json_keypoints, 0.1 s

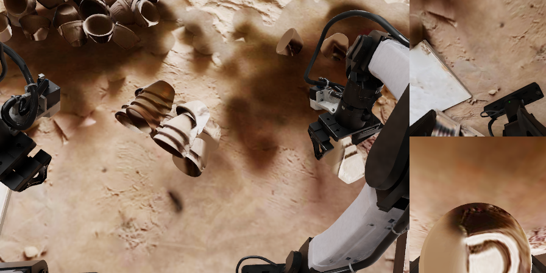R 260 -354 39, -28 -9 -95, 33 -94 -1, 90. L 194 236 169, 0 0 -100, -59 -81 0, 90. Camera 7 -12 681, 40 -8 -91, -5 -100 7
{"right": {"points": [293.9, -343.4, 153.4, 241.8, -302.4, 39.2, 278.2, -406.4, 38.4]}, "left": {"points": [194.4, 236.4, 289.2, 161.6, 191.9, 169.4, 226.1, 280.6, 169.0]}}

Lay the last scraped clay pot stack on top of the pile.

{"right": {"points": [290.9, -343.7, 152.6, 237.0, -306.9, 39.0, 273.5, -405.4, 38.4]}, "left": {"points": [194.5, 236.3, 289.3, 161.5, 191.4, 169.4, 226.6, 281.0, 169.1]}}
